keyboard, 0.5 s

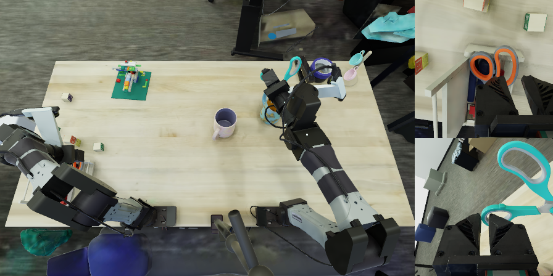R 190 574 443, -20 24 95, 60 80 -8, 10. L -482 755 208, -8 98 17, 99 7 12, 24. Camera 863, 0 93 36, 100 0 0

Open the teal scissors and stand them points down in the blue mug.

R> d1 w1 x10 L> x1
